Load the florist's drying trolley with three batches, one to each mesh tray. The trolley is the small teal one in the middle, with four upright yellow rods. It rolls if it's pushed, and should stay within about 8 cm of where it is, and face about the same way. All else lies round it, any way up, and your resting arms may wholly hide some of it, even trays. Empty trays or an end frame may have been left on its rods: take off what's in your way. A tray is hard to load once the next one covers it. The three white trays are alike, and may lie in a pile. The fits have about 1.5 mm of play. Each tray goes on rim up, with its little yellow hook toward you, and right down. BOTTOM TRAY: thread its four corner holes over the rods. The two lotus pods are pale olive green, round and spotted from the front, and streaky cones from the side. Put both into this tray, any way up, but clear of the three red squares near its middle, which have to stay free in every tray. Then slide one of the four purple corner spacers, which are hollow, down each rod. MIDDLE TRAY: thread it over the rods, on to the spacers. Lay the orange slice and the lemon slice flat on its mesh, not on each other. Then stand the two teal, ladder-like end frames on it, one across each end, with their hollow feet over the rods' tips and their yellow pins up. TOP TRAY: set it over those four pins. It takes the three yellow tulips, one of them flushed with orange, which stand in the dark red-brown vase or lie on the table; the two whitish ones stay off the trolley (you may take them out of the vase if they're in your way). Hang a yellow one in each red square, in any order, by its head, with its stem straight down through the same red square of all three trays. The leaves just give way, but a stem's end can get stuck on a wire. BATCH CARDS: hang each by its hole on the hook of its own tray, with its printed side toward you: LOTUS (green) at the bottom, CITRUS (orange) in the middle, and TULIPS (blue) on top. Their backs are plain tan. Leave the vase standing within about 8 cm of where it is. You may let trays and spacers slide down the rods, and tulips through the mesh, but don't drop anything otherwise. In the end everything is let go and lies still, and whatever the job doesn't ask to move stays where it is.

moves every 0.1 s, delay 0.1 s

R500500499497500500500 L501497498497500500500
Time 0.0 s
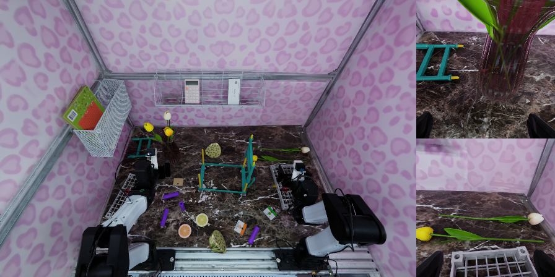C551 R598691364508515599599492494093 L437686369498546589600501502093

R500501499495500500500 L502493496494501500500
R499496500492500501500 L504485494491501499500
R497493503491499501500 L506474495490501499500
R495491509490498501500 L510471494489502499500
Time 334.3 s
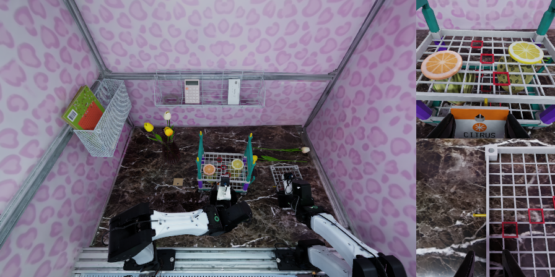C551 R587711339497577564600500505027 L513681336502538592600502497049

L504506506
L503506506
L503506505
L501506503
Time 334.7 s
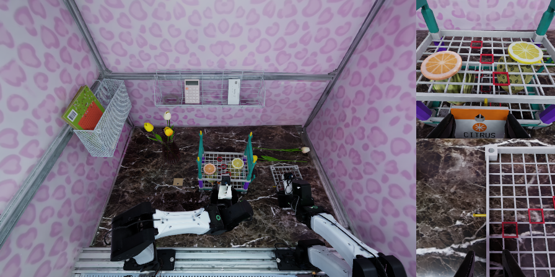C551 R587711339497577564600500505027 L514681337501538592600502498049

L501506502
L501506502
L501506499
L502505497498502500500
L503505495498503500500
L504504492498503500500
L505504491498504500500
L505504490498504500500
L504504492498503500500
L504504494498503500500
L504504494498503500500
L504504494498503500500
L503503494498503500500
L503503494
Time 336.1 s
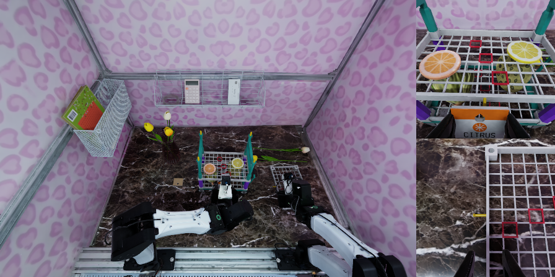C551 R587711339497577564600500505028 L514682337502539592600501498049

L503503494
L502503494
L501502495
L500502497
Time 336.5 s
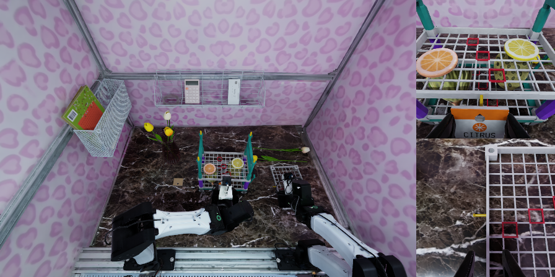C551 R587711339497577564600500505028 L515682336503540592600501496049

L499501498
hold
hold
hold
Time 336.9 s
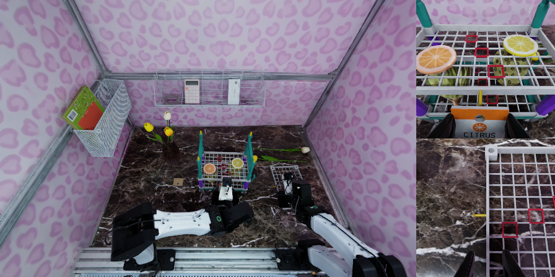C551 R587711339497577564600500505027 L515683335504540591600502495049

L499498500
L499498500
L500498500
L500498500
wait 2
L501495502501499499500
L501492503501499498500
L501492503
L501492503
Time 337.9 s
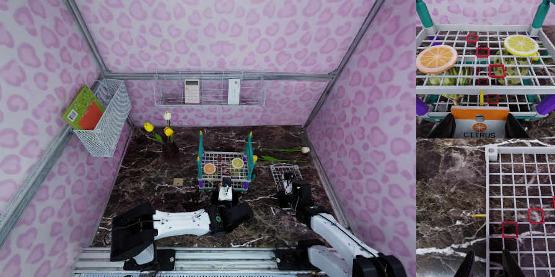C551 R587711339497577564600500505028 L514683335504540591600502495049

L501494502
L501495503
L501495503
L501495503
L502495502
L502495502
L502496501
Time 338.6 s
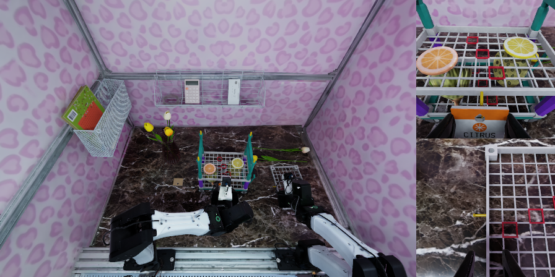C551 R587711339497577564600500505028 L515682335504540592600500495049

L501498501
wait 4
L499500503501499500500
L498501506500498501500
L499501506
L499502506
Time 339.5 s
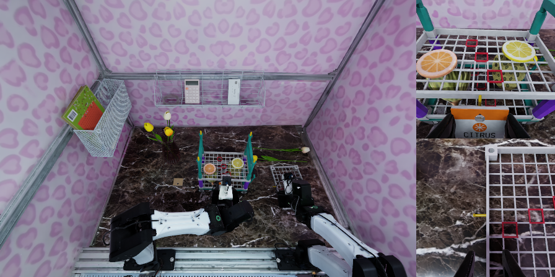C551 R587711339497577564600500505028 L515680336504539592600499496049

L499505505500498502500
L499508504
L499509504499499503500
L499511503499499503500
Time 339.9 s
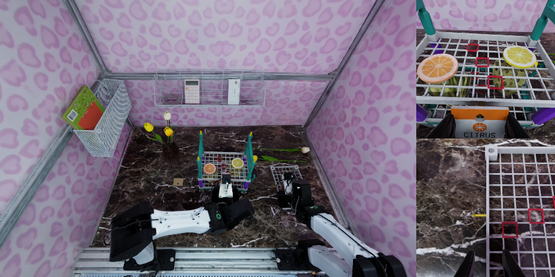C551 R587711339497577564600500505028 L515679337503539592600498497049

L500512503499499503500
L500512503499499503500
L500510504499499503500
L500509505499499503500
